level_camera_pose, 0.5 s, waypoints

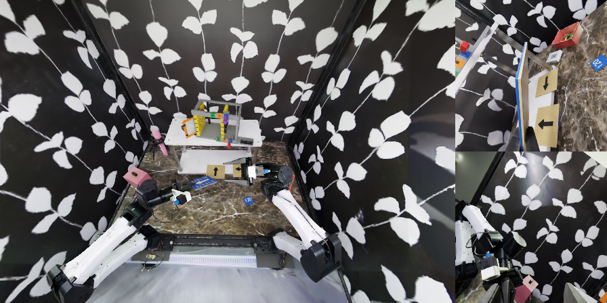R 8 458 284, -96 -19 -19, -6 -54 84, 55. L -148 640 325, 86 17 48, 19 77 -61, 3. Camera 908, 2 77 64, 100 -2 0
R502614321404481481494446584055 L463660331586517548519577439003

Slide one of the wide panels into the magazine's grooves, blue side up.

R502613321404479483497447585056 L463657331587515547520576439000
